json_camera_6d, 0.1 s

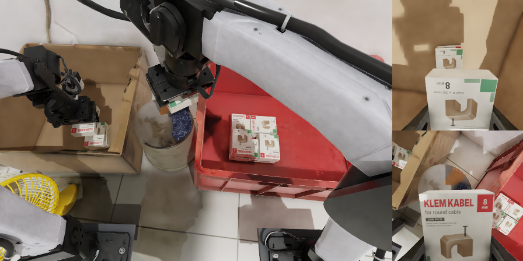R -38 -82 451, -14 16 98, 88 -43 20, 65. L -331 -30 629, 0 29 96, 99 -12 4, 65. Camera 730, 0 -43 -90
{"right": {"position": [-0.038, -0.082, 0.451], "rotation": [-0.449, -0.890, 0.086, 0.883, -0.426, 0.197], "gripper": 0.065}, "left": {"position": [-0.331, -0.030, 0.629], "rotation": [-0.121, -0.950, 0.288, 0.993, -0.115, 0.036], "gripper": 0.065}}

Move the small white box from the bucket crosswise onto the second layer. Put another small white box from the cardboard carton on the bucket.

{"right": {"position": [-0.002, -0.081, 0.443], "rotation": [-0.582, -0.810, 0.072, 0.798, -0.553, 0.240], "gripper": 0.054}, "left": {"position": [-0.316, -0.065, 0.582], "rotation": [-0.150, -0.963, 0.223, 0.988, -0.139, 0.066], "gripper": 0.054}}
